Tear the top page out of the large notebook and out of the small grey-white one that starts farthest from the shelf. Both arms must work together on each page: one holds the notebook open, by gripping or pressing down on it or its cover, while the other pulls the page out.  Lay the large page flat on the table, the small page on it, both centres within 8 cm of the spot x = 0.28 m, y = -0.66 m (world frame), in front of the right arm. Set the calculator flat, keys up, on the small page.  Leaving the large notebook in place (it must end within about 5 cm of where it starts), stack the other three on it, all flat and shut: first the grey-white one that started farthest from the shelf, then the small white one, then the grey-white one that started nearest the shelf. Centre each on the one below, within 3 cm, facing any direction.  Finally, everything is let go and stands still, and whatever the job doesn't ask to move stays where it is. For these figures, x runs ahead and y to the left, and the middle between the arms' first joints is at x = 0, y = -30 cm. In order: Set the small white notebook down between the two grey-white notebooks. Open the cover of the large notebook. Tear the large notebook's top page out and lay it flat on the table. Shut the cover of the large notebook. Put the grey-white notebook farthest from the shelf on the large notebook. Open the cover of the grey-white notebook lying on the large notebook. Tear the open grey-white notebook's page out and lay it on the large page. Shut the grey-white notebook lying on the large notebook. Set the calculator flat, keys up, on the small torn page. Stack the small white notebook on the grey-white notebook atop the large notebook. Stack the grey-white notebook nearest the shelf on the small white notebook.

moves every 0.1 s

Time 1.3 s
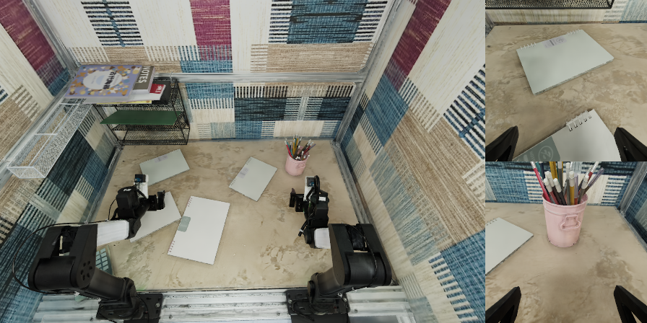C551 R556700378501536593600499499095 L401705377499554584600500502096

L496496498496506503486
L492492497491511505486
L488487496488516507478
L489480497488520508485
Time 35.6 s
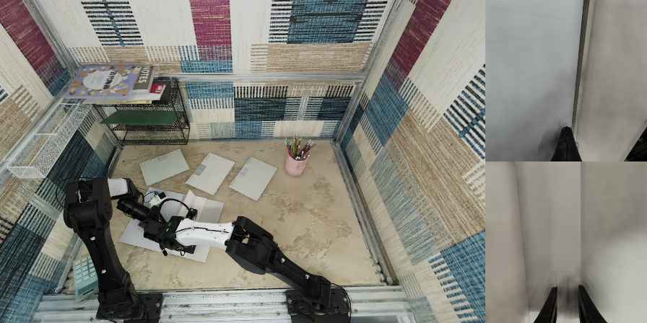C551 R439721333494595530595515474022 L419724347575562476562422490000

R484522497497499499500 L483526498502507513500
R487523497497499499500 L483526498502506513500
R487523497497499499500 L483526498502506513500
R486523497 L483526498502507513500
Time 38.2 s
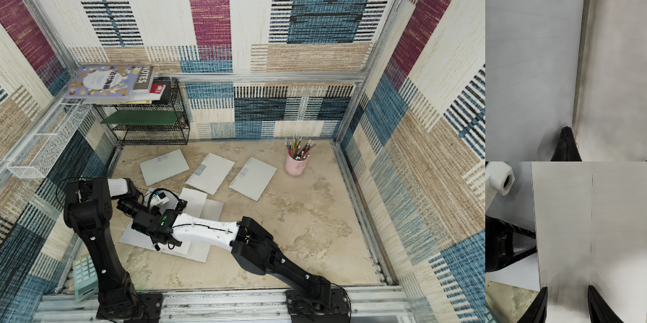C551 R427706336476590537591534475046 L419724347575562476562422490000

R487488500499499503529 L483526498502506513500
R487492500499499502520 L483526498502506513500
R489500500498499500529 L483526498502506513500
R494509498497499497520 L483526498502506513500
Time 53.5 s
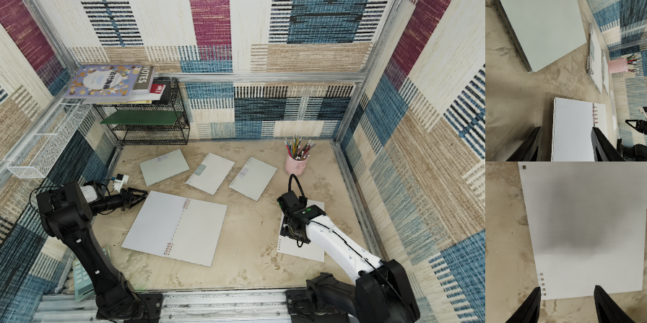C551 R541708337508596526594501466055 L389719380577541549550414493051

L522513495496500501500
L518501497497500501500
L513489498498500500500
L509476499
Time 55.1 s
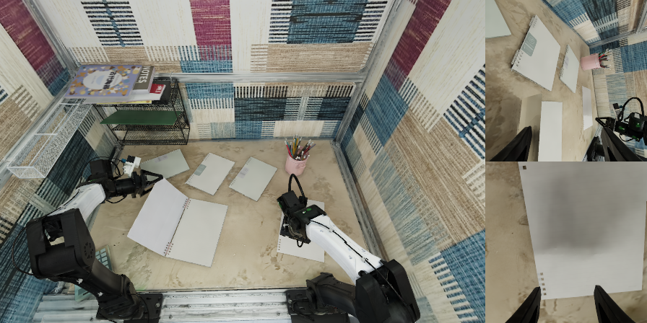C551 R541708337508596526594501466055 L416683375578540547550414491070

L537488497497497499500
L538493497497497499506
L539496498498496500506
L539498499499496500500
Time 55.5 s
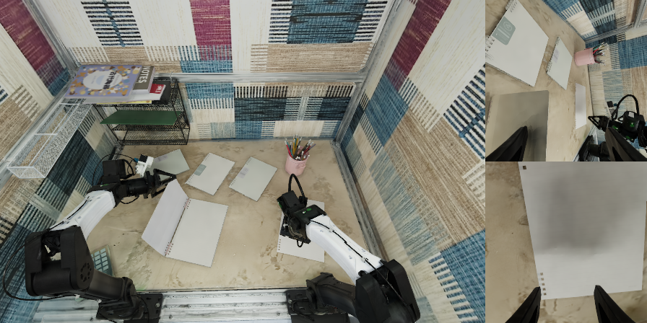C551 R541708337508596526594501466055 L431678371579541545550414492078

L539502500499496500500
L536505502500495500500
L533507503501495500500
L521505506501494500500
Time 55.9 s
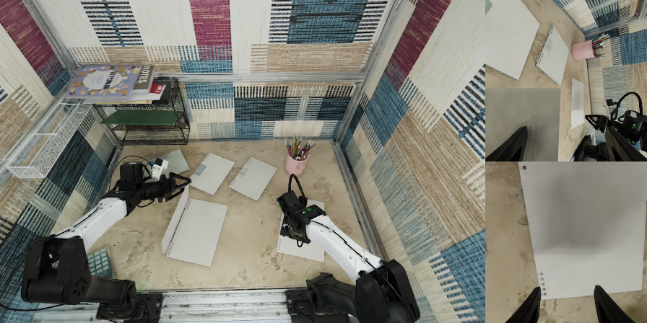C551 R541708337508596526594501466055 L443679368580543543550414493078

L516504507502494500505
L514503508503495500505
L515505506503496500500
L515505504503497500500
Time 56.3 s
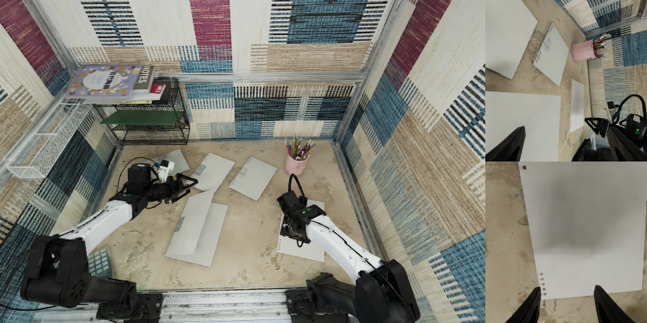C551 R541708337508596526594501466055 L449680367579543544551414494083

L512505505503496500500
L509505505503496500500
L509504506503497499500
L509503506503497499500
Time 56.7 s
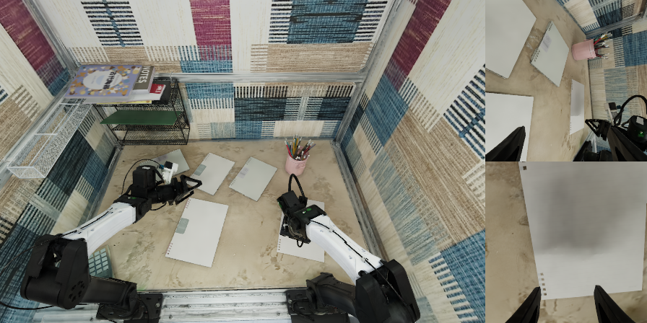C551 R541708337508596526594501466055 L452682367578543545551414495083

L509504505503497499500
L508505505502498500500
L505505505
L503503506
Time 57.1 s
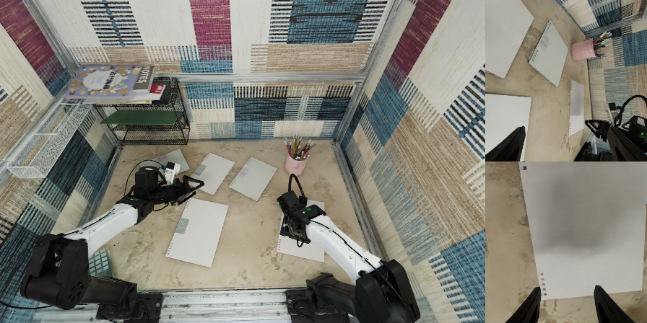C551 R541708337508596526594501466055 L454682366578543546551414494083

L502503506
L503503506
L502504505
L501505503
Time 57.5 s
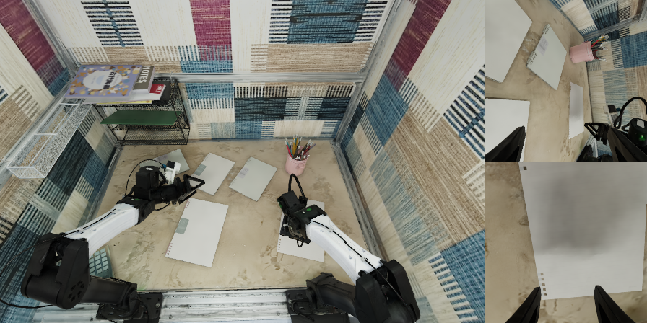C551 R541708337508596526594501466055 L454681368577542548551414493083

L500506502
L500504500
hold
hold
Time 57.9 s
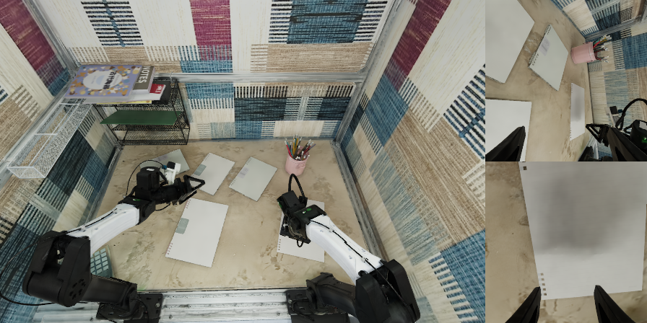C551 R541708337508596526594501466055 L454683368577542548551414494083

hold
hold
L505506506501503507489
L510511512502506515489
L515516520503509522482
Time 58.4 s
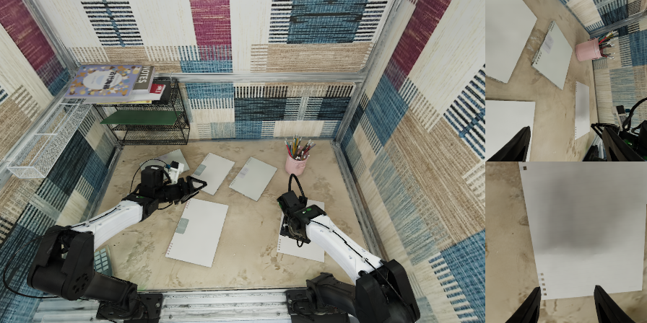C551 R541708337508596526594501466055 L457685370576548545556418492069

L516515524505510525487
L515518525506510527482
L514523524505510528488
L514526524504510529482
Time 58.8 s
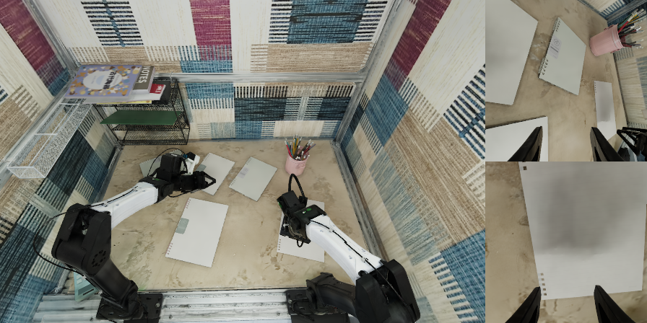C551 R541708337508596526594501466055 L464690379567562540573434481046

L513526525504510529488
L513527526503510530482
L512527526503510530488
L511528525503511530494
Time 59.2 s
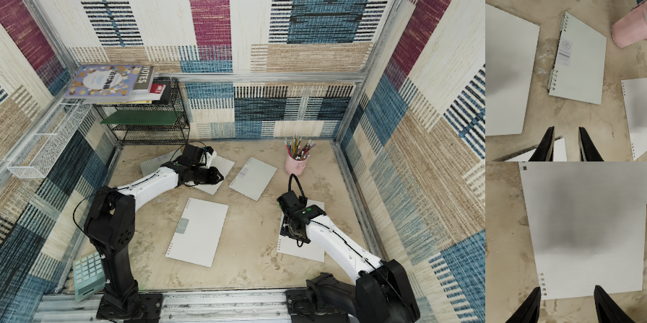C551 R541708337508596526594501466055 L472697389553576537584456469025

L509529521502510529500
L501522512501507523500
L499520510501507521500
L497517509500506520500
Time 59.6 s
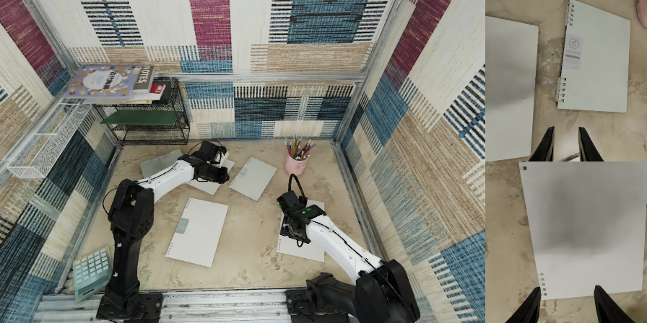C551 R541708337508596526594501466055 L476704394541585535588473462025

L501514513501506518500
L499513507500505515500
L497514502499505514500
L496512502499504513500
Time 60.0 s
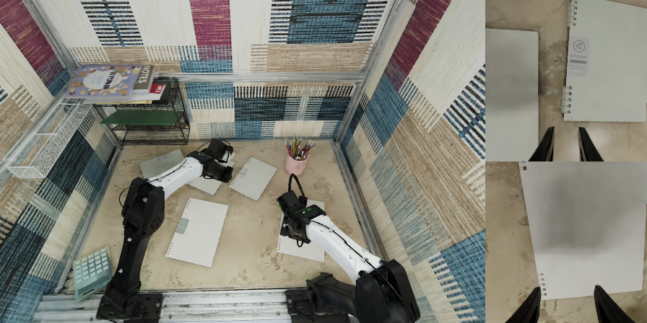C551 R541708337508596526594501466055 L479707398530589535589487456025

L497510504500504512500
L498509504500504511500
L498509502499504511500
L498509503499503510500
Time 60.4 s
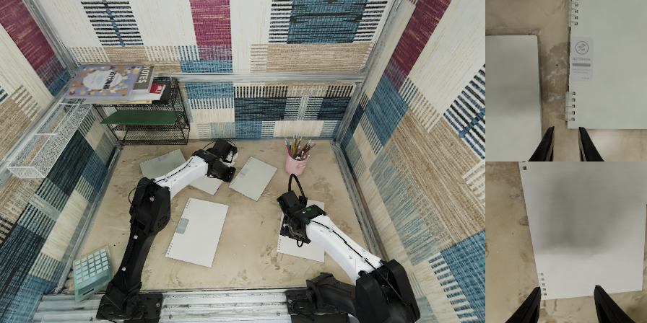C551 R541708337508596526594501466055 L480709400525590535588494453025

L497509502499503510500
L496508500499502508500
L495506498498502506500
L495503498498501505500
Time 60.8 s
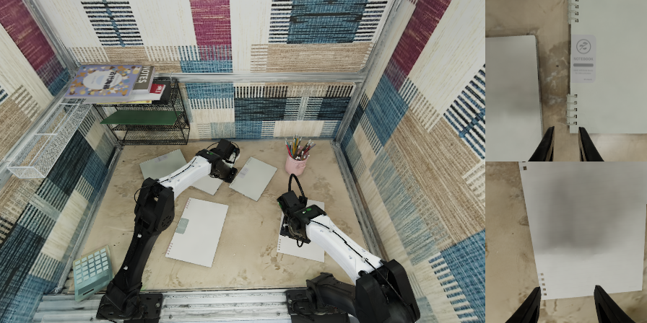C551 R541708337508596526594501466055 L480711401520591535587499451025

L495502499499501504500
L496502499499501503500
L496502498499501503500
L497502499
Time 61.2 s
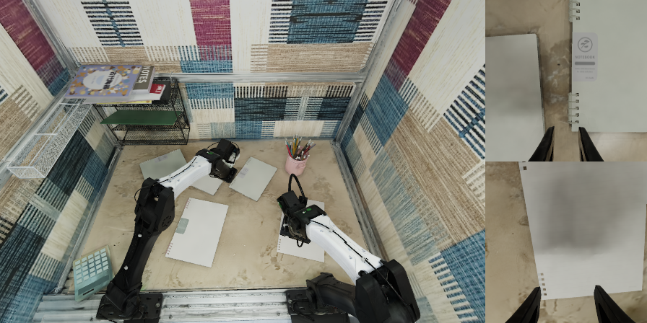C551 R541708337508596526594501466055 L480711401519592534587501451025

L498502499
L499501500
hold
hold
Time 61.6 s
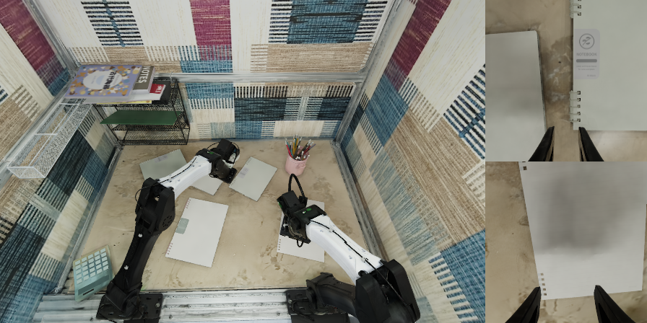C551 R541708337508596526594501466055 L479712401518592534587502450025

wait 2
L503508502
L505517503
L508524505
L510527505
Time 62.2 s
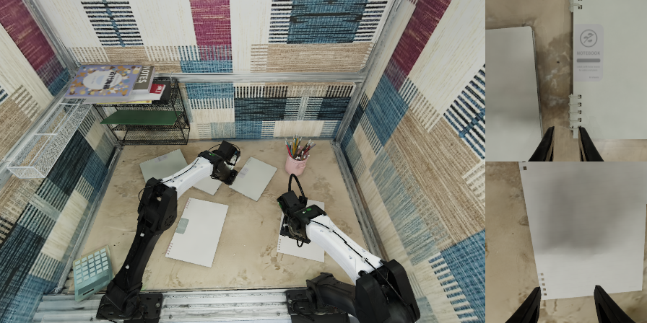C551 R541708337508596526594501466055 L480717401517593533587502450025

L507523503500500500500
L504516502500499499500
L502510501500499499500
L501511500
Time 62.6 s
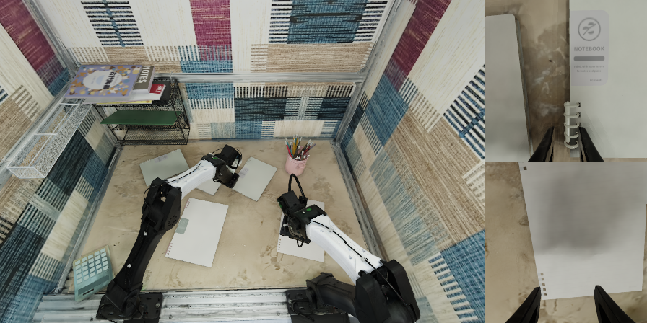C551 R541708337508596526594501466055 L481722401517593532586502450025

L499516498499499500500
L498520496497499501500
L497519495497499501488
L497519495497499501488
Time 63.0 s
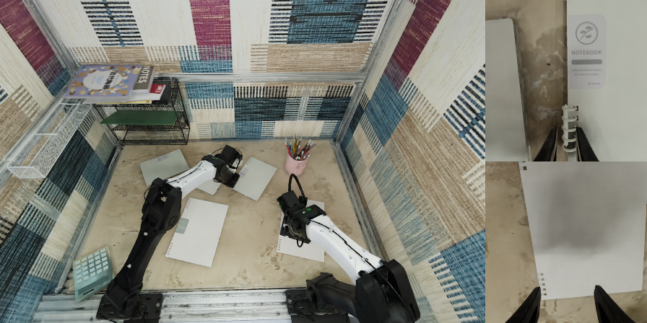C551 R541708337508596526594501466055 L482722402518593533586502449017

L496519495497499502493
L494519495497499502500
L494519496497498502500
L494519496497498502500
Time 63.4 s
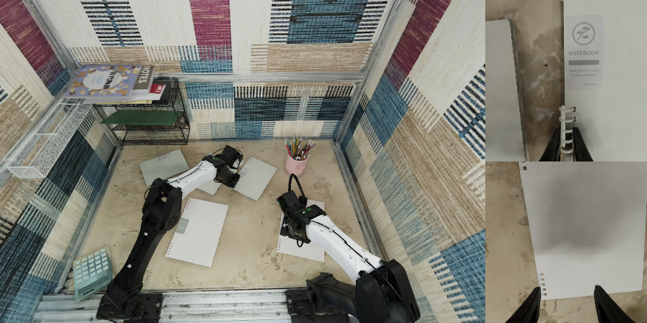C551 R541708337508596526594501466055 L482722402518593533586502449013

L494518495497499502488
L494518496497498502488
L495518494496499501500
L496518494496499501500
L496518493496499501500
L496518493496499501497
L496518493496500501497
L496518493496500501497
L496518493496500501497
L498506495497500501497
L499494496498500500497
L500483498499500499497
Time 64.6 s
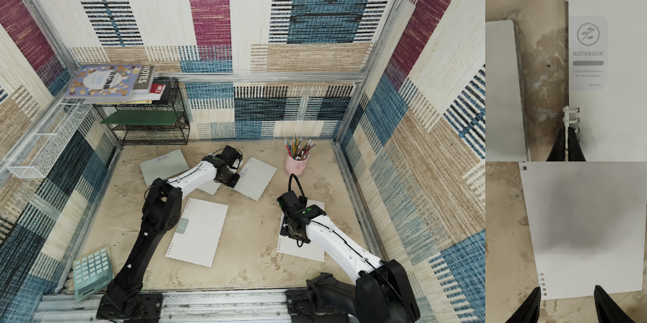C551 R541708337508596526594501466055 L482722402517593534586502450005

L500472500
L500473500
L501476501
L502480502502500497497
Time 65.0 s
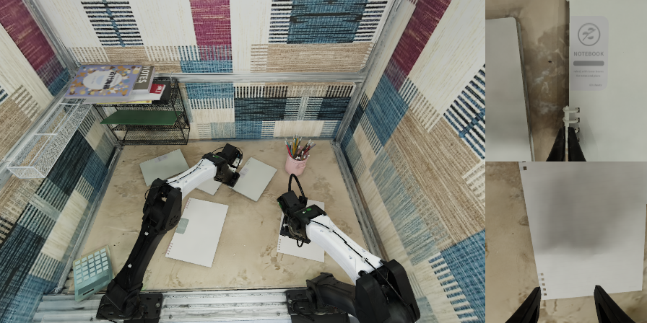C551 R541708337508596526594501466055 L481720401515594531586503450005

L503480503503500497497
L503480504503500497497
L503480504503500497497
L503480504503500497497
L503481503503500497497
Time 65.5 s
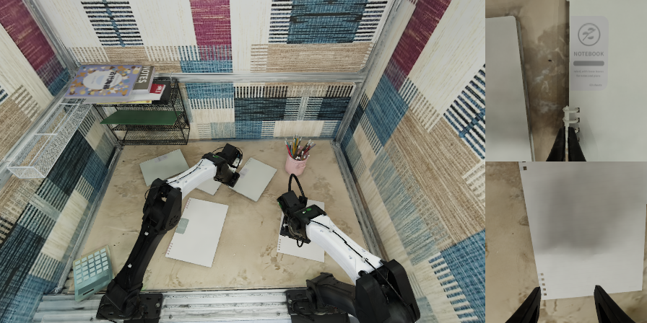C551 R541708337508596526594501466055 L481720401515594531586503450005

L503482504503500497497
L503482504503500497497
L503483504503500497497
L504484503503500497497
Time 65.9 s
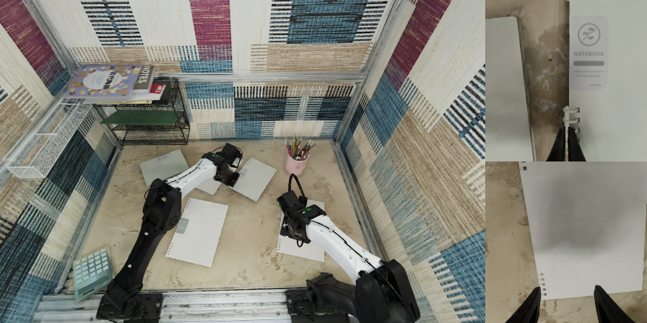C551 R541708337508596526594501466055 L481719401515594531586503450005

L504485504503500497497
L504489504503500497497
L503494503
L503499502
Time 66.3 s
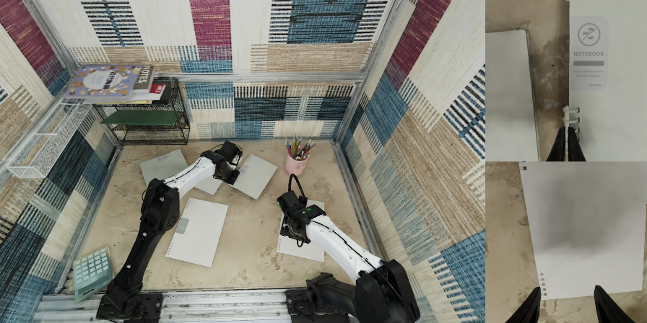C551 R541708337508596526594501466055 L482715401517593533586502450005

L503502501
L501503501
L501504500
L500504500
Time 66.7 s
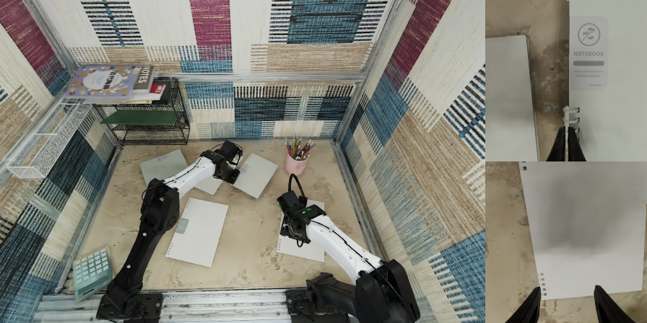C551 R541708337508596526594501466055 L482715402518592534586502450005

L500504499
L499504499
L499504498
L499505498
L499504499
L499504499
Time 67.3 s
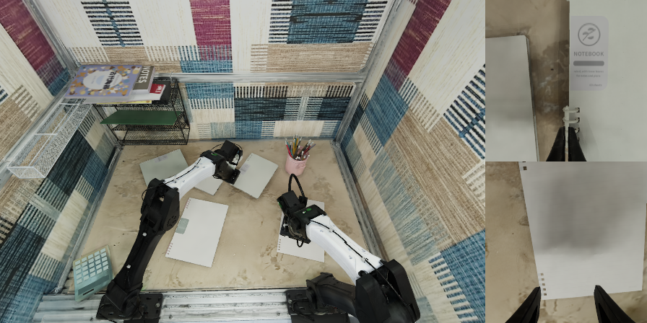C551 R541708337508596526594501466055 L482715402518592534587502450005

L499503499
L499503499
L492498487499498501496
L484492476499496501496
L477484467500495501496
L477471471504494499496
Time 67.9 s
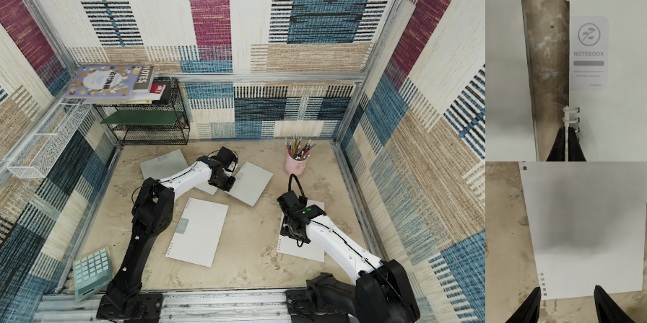C551 R541708337508596526594501466055 L476717392514595528588501453005

L479466476507494498496
L480471476507494498497
L488482486505495499497
L486490483504495500497
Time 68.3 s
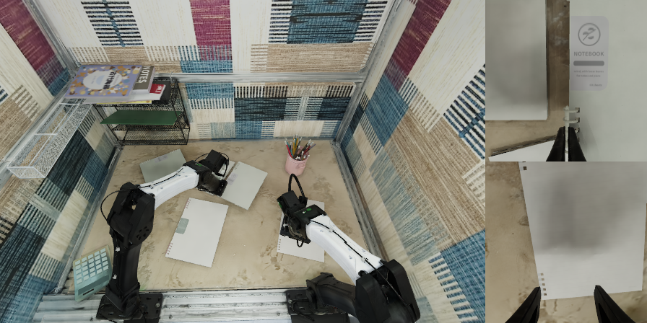C551 R541708337508596526594501466055 L470709383515594532590500457005

L484494479503495500497
L477495467502495501497
L485490479503496501497
L487487482505496500497
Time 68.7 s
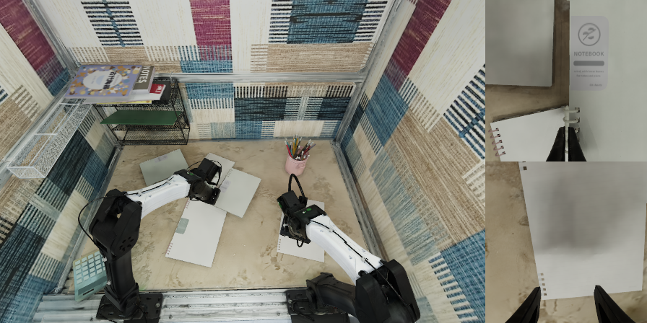C551 R541708337508596526594501466055 L463708373514594532592500461005

L486490481505496500497
L478496469503495502497
L483497478502496502496
L484496480503496502497
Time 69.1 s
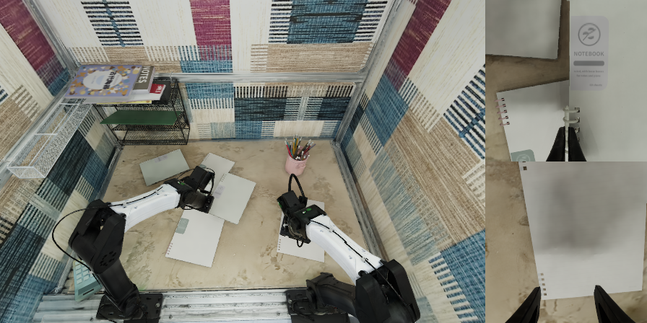C551 R541708337508596526594501466055 L458707364513593534593500464005

L482497479503496501496
L476500469503495502496
L482499478502496502496
L484499480503496502496
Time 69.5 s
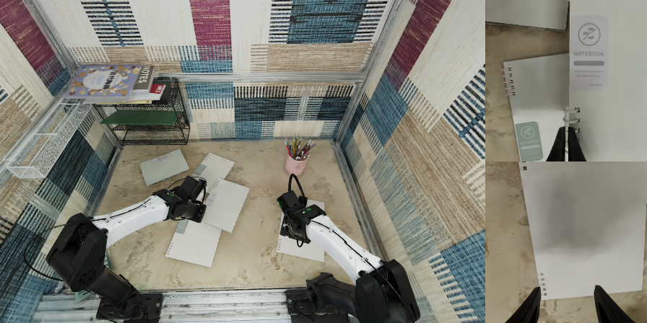C551 R541708337508596526594501466055 L452706355513593535594499467005

L482502479503495502496
L475506468502495503496
L481504477501496503496
L482504480502495503496
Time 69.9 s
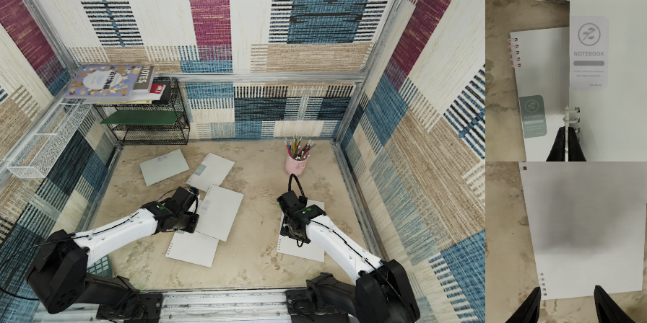C551 R541708337508596526594501466055 L446707346512592536595499470005

L480507478502495503496
L473512468501494503496
L479508477501495503496
L481508481501495503496
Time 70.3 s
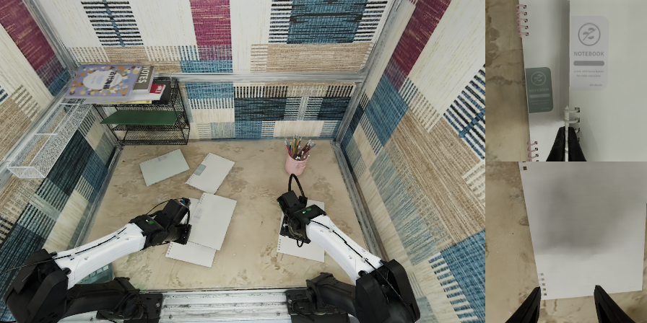C551 R541708337508596526594501466055 L440709336511592537597498474005

L483510483501495504496
L480514479500495505496
L481513481500495505496
L483510485501495504496
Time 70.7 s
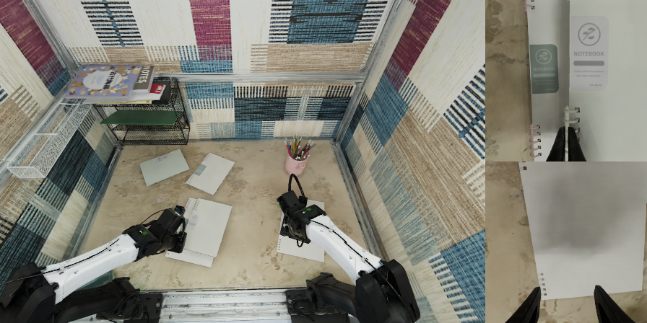C551 R541708337508596526594501466055 L437712330510592537597498477005

L487511492501496504496
L490512496501497505496
L493513501500498505496
L495512503501498504496
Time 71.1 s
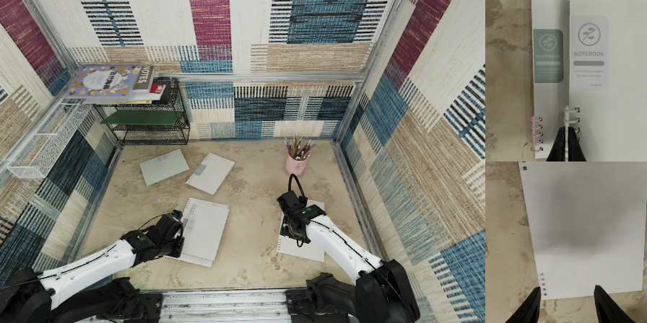C551 R541708337508596526594501466055 L435715327510592537598498479005

L496511504501498504496
L495512503501499504496
L495512503501499505496
L495511503501499505496
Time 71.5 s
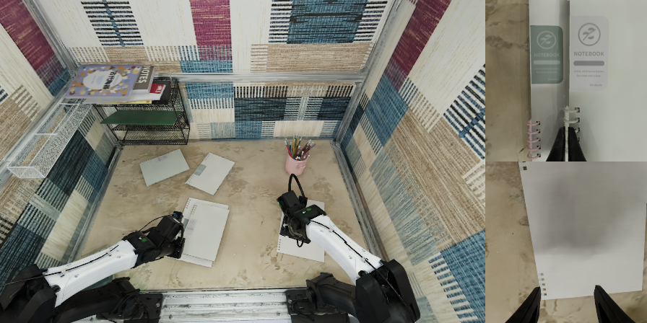C551 R541708337508596526594501466055 L435717327510592538598498479005

L495509503501499505514
L495506503501499504505
L495505503501499505500
L491508498499499506500
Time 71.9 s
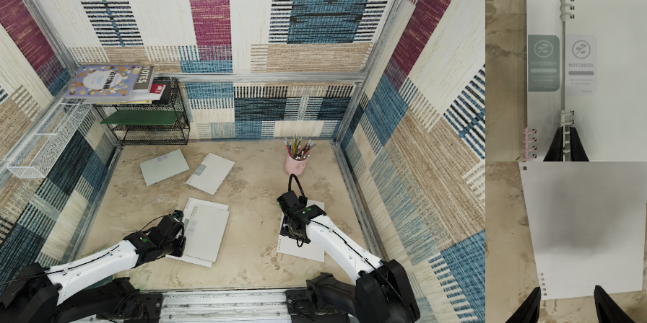C551 R541708337508596526594501466055 L436717329512591540598496479009

L490509496498499507500
L490509495497499507500
L492508495497500506500
L493506495498500504506
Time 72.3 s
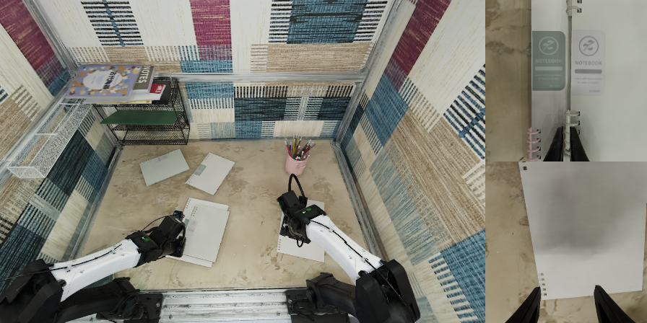C551 R541708337508596526594501466055 L435718329507591540598501480010

L495503496498500503506
L496502497
L499501498
hold
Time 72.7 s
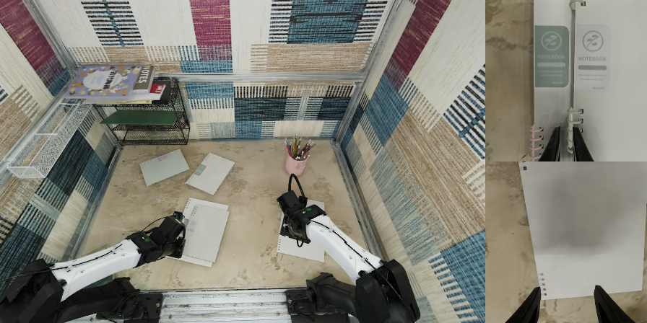C551 R541708337508596526594501466055 L434719329506592539598502480014

hold
hold
hold
hold
hold
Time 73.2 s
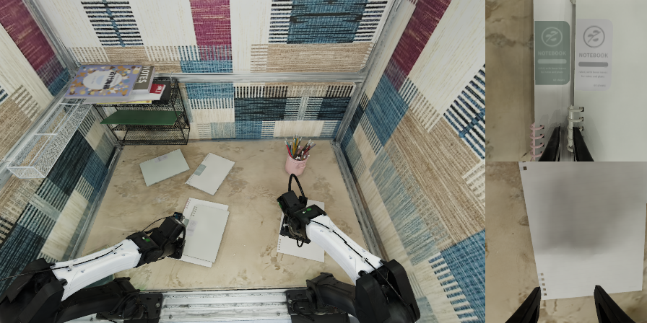C551 R541708337508596526594501466055 L434719328505592538598503480014

L501498502
L501498502
L501498502
L501498502
L501498502
L502498502
L502498501
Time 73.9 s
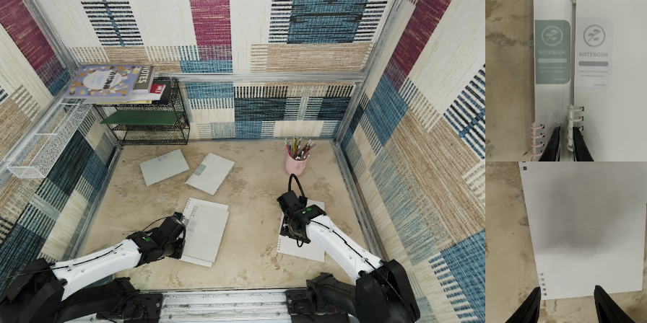C551 R541708337508596526594501466055 L433719328505593538598503480014

L502498502
L502499502
L502499502
L502499501
L501499501
L501499501
L501499501
L502499501
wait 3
